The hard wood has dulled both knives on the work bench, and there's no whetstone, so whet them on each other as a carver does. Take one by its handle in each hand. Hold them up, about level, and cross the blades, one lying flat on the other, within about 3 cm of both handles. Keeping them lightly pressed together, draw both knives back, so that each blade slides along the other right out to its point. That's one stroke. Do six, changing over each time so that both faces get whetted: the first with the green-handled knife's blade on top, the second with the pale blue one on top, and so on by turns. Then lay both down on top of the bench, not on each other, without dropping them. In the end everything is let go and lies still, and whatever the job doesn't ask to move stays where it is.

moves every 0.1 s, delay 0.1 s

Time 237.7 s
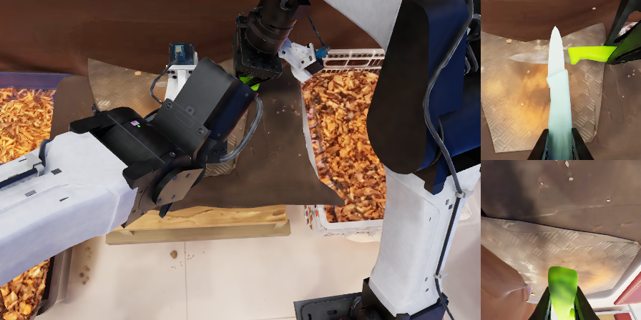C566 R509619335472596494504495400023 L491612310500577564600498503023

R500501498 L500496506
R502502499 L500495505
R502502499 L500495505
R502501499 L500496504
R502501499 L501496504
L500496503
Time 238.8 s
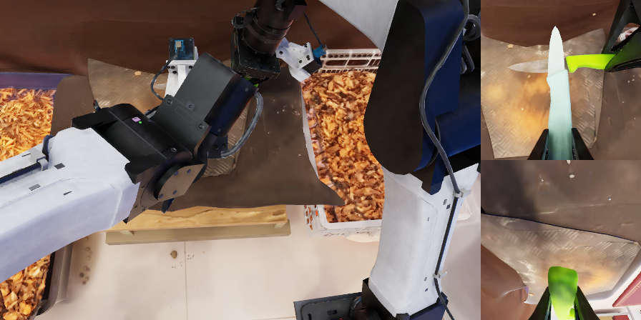C566 R508619335473596494506495400023 L491611312499575566600498504023

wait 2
R499495500 L499503499499499500490
R498490500502500501490 L498506499498499501490
R498488501503500501490 L498509498497499502490
R498487500503500502490 L498511498497499502490
R500486500503500502490 L498509496497500502490
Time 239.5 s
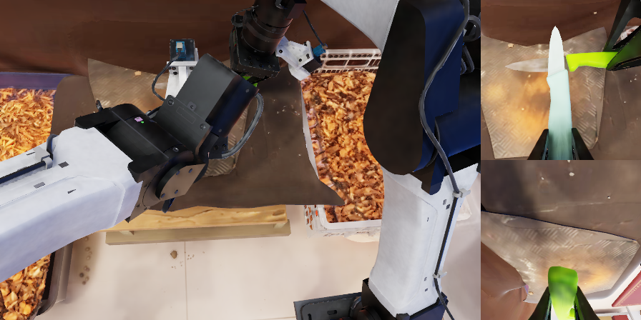C566 R508618335473596494506495400023 L491612312498576565600499504023

R502486500503501502490 L499506495
R507486500503502501490 L498505491
R512486500503503501490 L498505487498501501490
R519486499502505501490 L497505481498503501490
R524486498502506501490 L495505475499503500490
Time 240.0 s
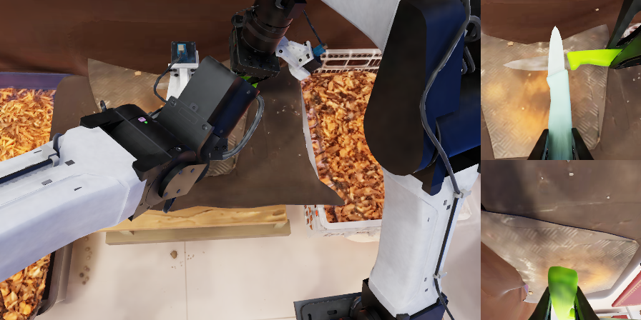C566 R508618335473596494506495400023 L491613312498576565600500504023

R529487498501508501490 L496503471499504500490
R530487497501508501490 L496503470499505500490
R529487496501508501490 L496504471499505500490
R528488494501507501490 L494505471499505500490
R528488492501508501490 L494506470499505500490
